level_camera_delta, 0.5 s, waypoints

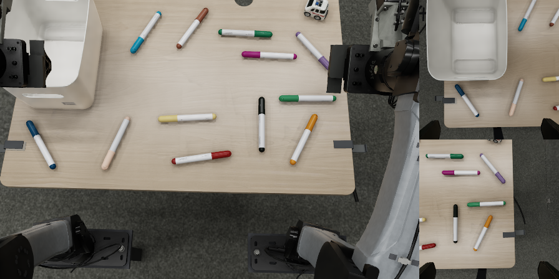R 240 553 292, 1 89 46, 100 1 -4, 92. L -309 554 305, 2 89 45, 100 0 -3, 92. Camera 855, 0 95 31, 100 0 0

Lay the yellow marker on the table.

R493603494492512501454 L550545503493534501453
